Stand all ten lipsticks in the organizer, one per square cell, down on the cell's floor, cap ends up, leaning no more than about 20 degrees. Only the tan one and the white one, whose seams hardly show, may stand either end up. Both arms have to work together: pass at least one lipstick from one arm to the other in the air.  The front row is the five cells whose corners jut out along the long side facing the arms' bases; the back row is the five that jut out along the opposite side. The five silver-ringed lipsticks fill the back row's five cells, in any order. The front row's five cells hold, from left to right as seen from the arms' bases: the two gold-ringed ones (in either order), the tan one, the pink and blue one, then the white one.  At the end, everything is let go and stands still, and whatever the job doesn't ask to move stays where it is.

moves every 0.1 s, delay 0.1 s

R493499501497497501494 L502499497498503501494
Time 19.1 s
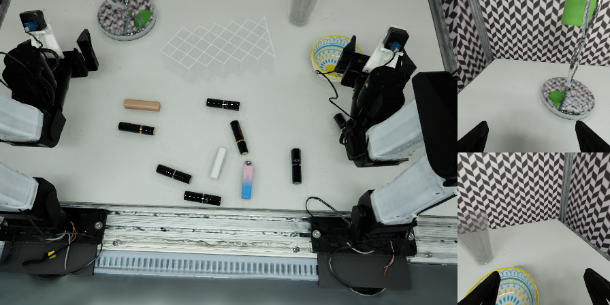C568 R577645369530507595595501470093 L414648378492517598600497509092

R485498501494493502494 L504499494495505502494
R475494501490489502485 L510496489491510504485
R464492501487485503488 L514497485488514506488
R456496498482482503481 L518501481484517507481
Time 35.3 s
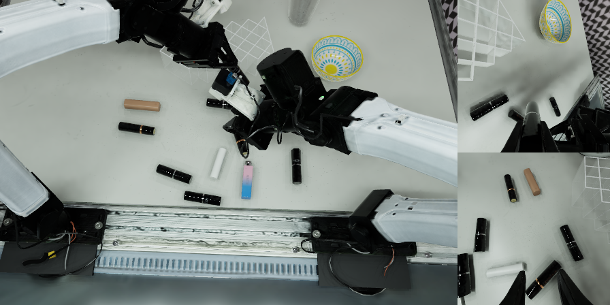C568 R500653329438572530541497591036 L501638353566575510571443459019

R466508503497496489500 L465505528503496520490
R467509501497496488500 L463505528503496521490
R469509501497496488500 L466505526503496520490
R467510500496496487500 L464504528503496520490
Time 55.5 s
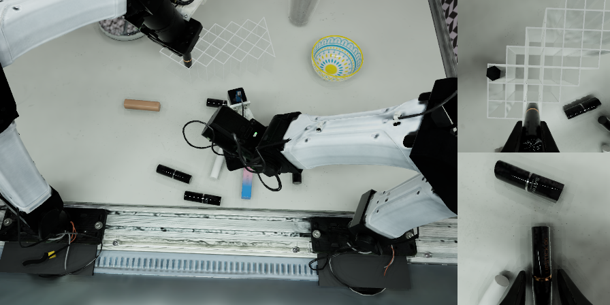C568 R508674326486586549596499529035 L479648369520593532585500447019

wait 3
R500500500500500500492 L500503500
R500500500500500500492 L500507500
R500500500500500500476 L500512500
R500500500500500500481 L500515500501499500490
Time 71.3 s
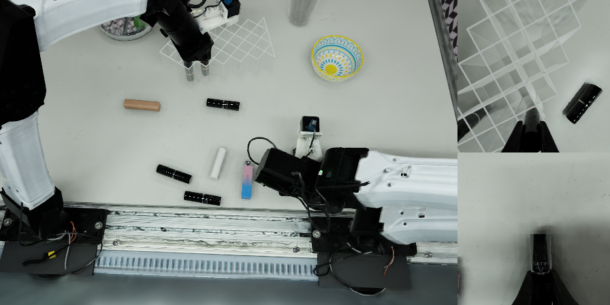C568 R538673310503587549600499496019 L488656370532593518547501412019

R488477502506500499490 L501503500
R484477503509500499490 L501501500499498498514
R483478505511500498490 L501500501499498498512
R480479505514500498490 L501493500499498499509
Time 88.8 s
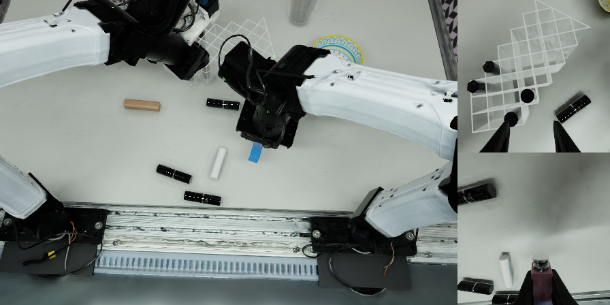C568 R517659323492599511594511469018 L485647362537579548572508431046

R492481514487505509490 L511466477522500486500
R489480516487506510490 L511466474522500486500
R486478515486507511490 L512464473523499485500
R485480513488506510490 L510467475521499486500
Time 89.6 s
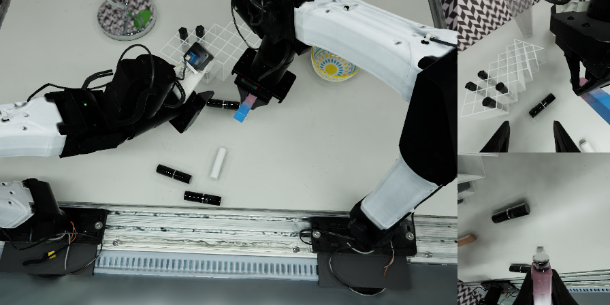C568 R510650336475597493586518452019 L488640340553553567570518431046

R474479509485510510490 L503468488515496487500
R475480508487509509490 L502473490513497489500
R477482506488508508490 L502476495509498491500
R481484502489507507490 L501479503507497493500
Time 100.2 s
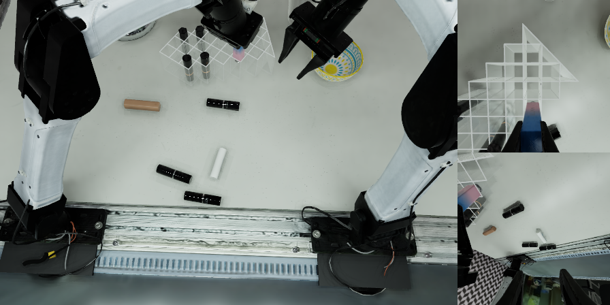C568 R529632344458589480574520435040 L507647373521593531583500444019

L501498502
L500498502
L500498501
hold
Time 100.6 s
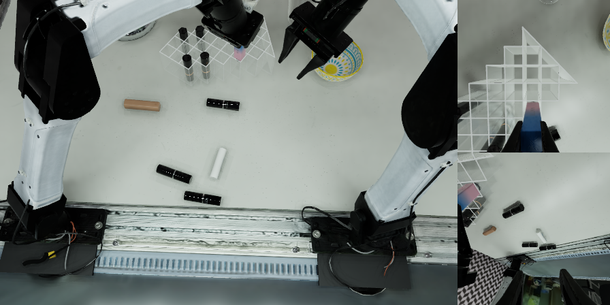C568 R529632344458589480574520435040 L507647373522593531583500444019

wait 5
L500502501
L500505501
L500509501
L499514500
L499517500500501501490
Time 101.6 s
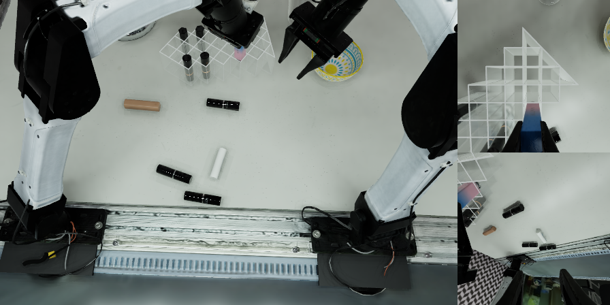C568 R529632344458589480574520435040 L507648374522592531583500444019

L499518500
L500516501
L500515501
L501510502
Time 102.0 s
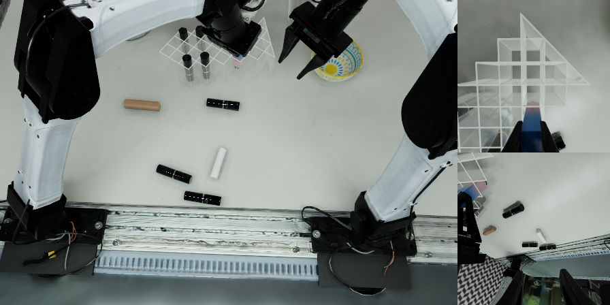C568 R529632344458589480574520435040 L506654373521593531582500443019

L501508502
L501505501
L500505500501501500490
L499504500501501500514
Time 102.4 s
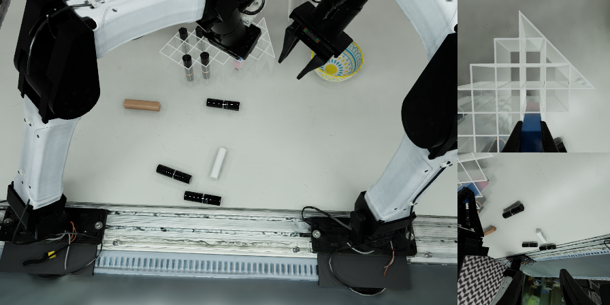C568 R529632344458589480574520435040 L507656374522592531582500443019

L499503499501501500512
L499501499501501500509
hold
hold
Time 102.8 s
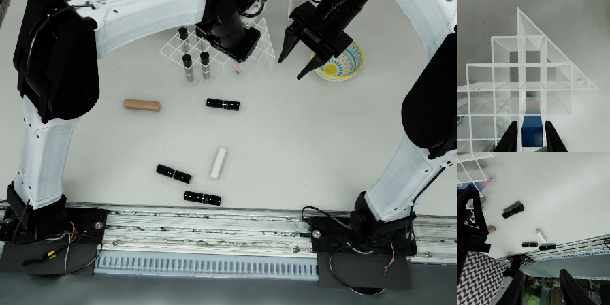C568 R529632344458589480574520435040 L507657374522592532582500443030

hold
L499494499
L499488499
L500480494499499501500
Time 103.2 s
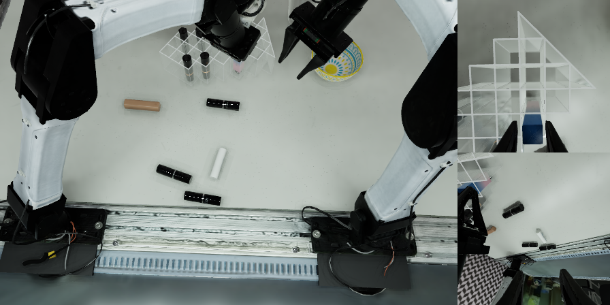C568 R529632344458589480574520435040 L507657374522592532582501442030

L501471490
L499474478501497500500
L496481467501495499500
L495496455501493499500
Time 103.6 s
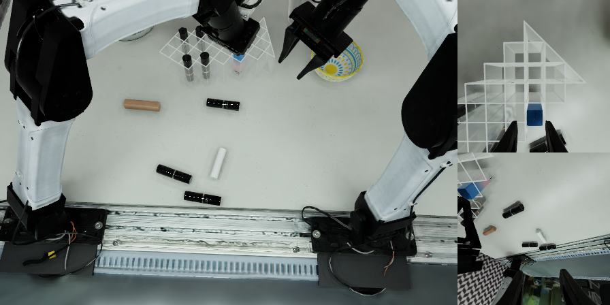C568 R529632344458589480574520435040 L505650372522592534582501443030

L498508452500492499500
L499515457501491498500
L500515461502490497506
L499513462503489496506
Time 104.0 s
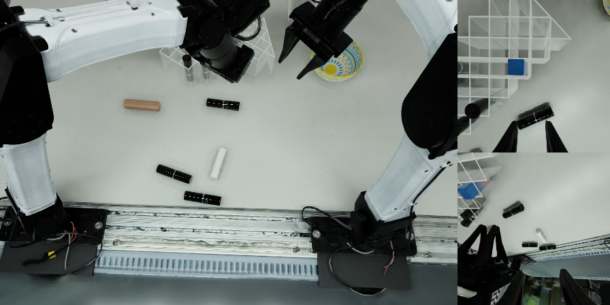C568 R529632344458589480574520435040 L502651356519592534584502446031

L500510462504489496500
L503505475503491496500
L502507475503491496500
L500510472503490496500
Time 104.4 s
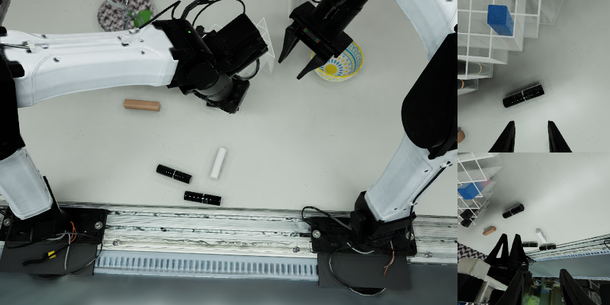C568 R529632344458589480574520435040 L500654344519591538587502452035

L495514462503490498500
L499509471502492498500
L499508473502491497500
L497509472503490497500
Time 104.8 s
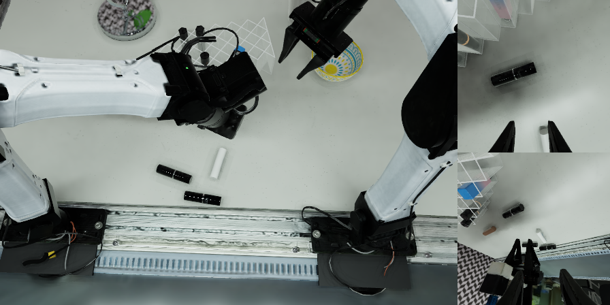C568 R529632344458589480574520435040 L499658333519590540590501456035

L493514463503489499500
L497510470502492499500
L496510474502491499500
L494509478502491499500
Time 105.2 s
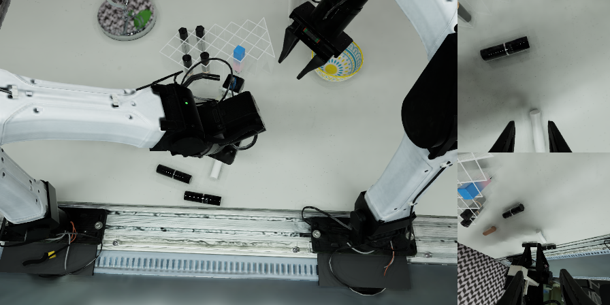C568 R529632344458589480574520435040 L498660323518588543592501460035

L492510476502491500500
L494509475502493500500
L493507482502493500500
L492507487502493501500
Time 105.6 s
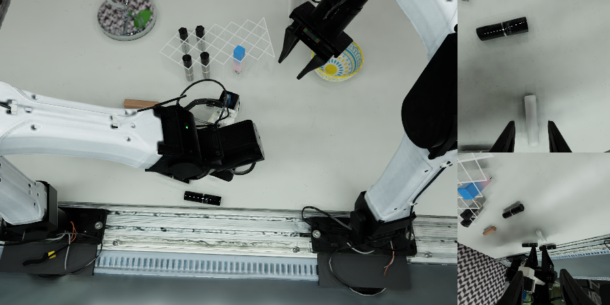C568 R529632344458589480574520435040 L497663316518588545594499465035

L492506489501494501500
L493506489501495502500
L492507489501496503500
L492507489501496503500
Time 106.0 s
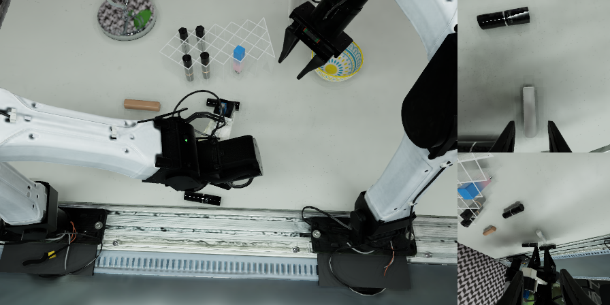C568 R529632344458589480574520435040 L496663312518587546595497468035

L492507489501496503500
L491508490501496504500
L491507493501497504500
L490507496501497504500
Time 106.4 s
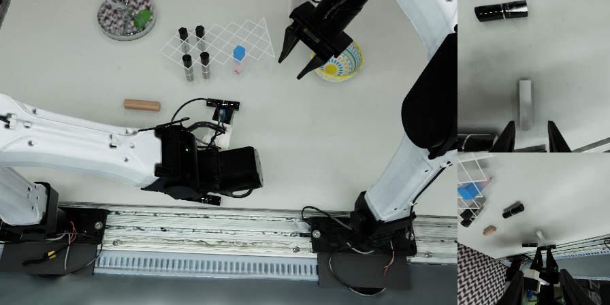C568 R528632344458589480574520435040 L497663310518586547595496470035

L490507497501498505500
L491506497501498505500
L492505497501499504500
L493505497501499505500
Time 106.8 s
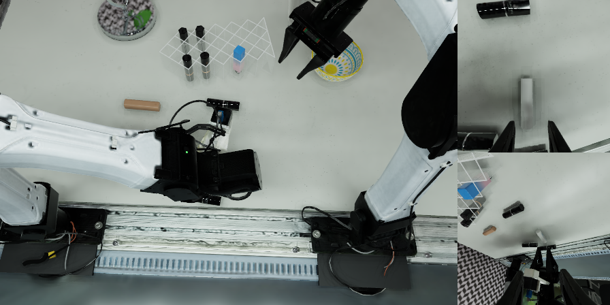C568 R528632344458589480574520435040 L496664309518586547596496471035

L493505498501499504500
L495504499501499504500
L497504500
L498504500
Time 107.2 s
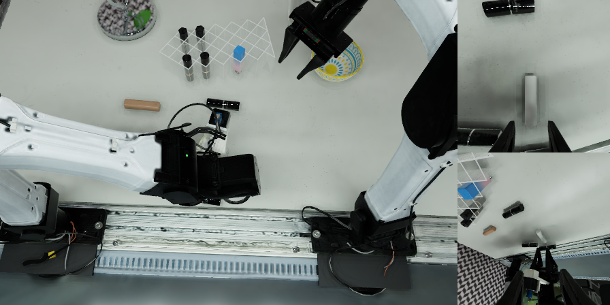C568 R528632344458589480574520435040 L494664309516586548596498472035

L500502500
hold
L502499500
L502499500
L502499500
L502499500
L502499500
L502499500
L502499500
L502499500
L502502500
R501499500 L501506501
R496500497500499501500 L501510502
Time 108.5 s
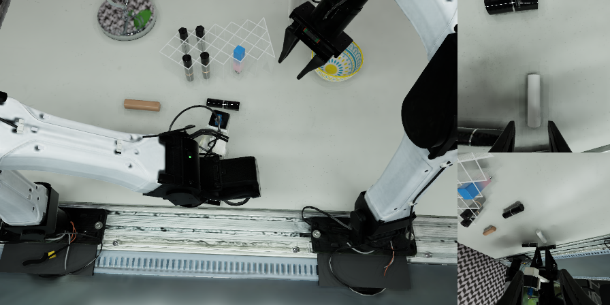C568 R528632344458589480574520435040 L494665309513586548596501472035

R492500495500497502500 L501512503
R490501493499496503500 L500516504
R489501493500496504500 L498519505
R489502494500496504500 L497520505
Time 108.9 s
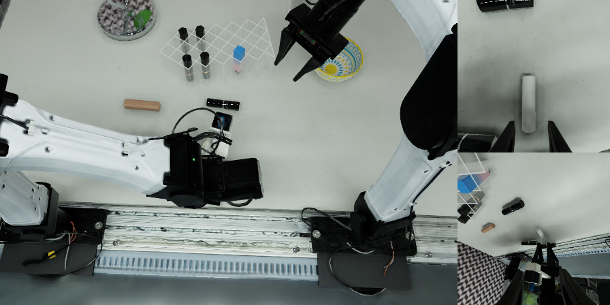C568 R527632343458588478575520436040 L495667309514586549596499472035

R488502493500495504500 L497518505
R486501492501494505505 L497514505
R485502491501493506505 L497512505
R484502490501492507500 L496509504
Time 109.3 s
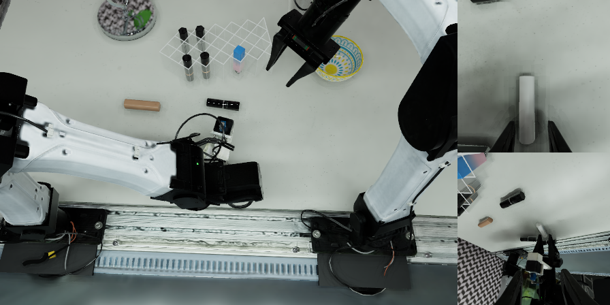C568 R523633341456586475576521439042 L496672309514586549596500472035

R483501491501492507500 L494508504
R482501490502492507500 L494507504499501501494
R481502490501492507500 L493507504499501502494
R482502489501492507500 L493506503499500502491
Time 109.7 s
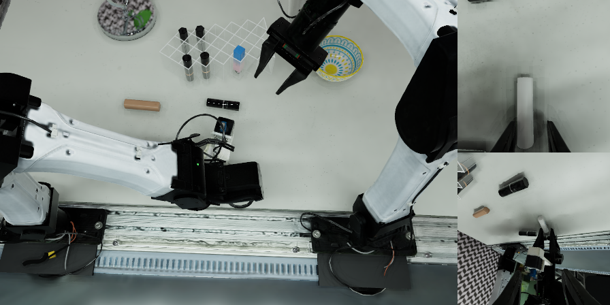C568 R517634337454583470580524445045 L496672310515586549596499472032

R482501490501492508500 L493506502498500502494
R482502490501491508505 L494505501498500501481
R481503490501491508505 L497503500499500501484
R481503489501491508500 L499495499499501500492
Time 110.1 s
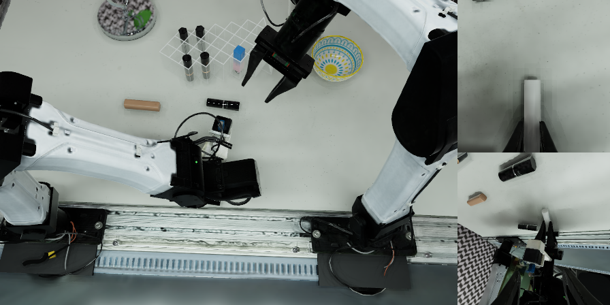C568 R512635333451580466582529451048 L495674311514586549596500472016

R481504489500492508500 L499489498499501500494
R481505490500492508500 L498480498501502500494
R481505490500492508500 L497471497503502501493
R481504490500492507500 L496463498509504500490
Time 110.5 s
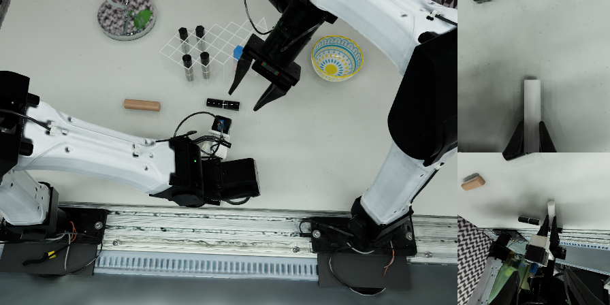C568 R507636330450577462584533456049 L494673311513587548596502471016

R482504491500492507500 L496459501513505500490
R482504491500492507500 L493459502519507501490
R483504491500492507500 L490461504522508502490
R484503491500493507500 L487463505524508503490
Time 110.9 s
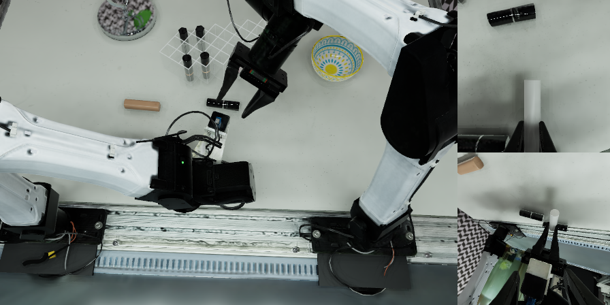C568 R502637327449575457585537463049 L493665310516583554594504467016

R485503492500493507500 L484464506525508504490
R487503493500494506500 L485464507525507504490
R488503494500495506500 L487464507525507503490
R488503493500495506500 L489467507522505502490
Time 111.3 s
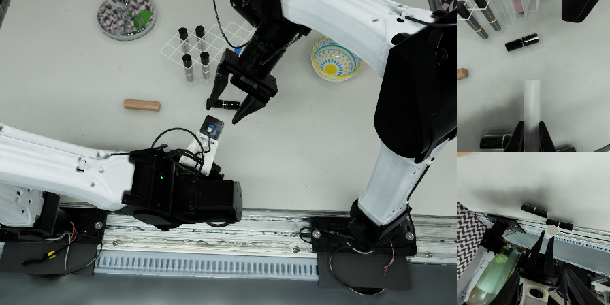C568 R497638324448572453586541468049 L489656310520569569590514459016

R487504493500495506500 L490470506520505501490
R487507492499497504500 L494477505514503500490
R489509493500498503500 L497482503510501500490
R492508495 L500486502507500499490
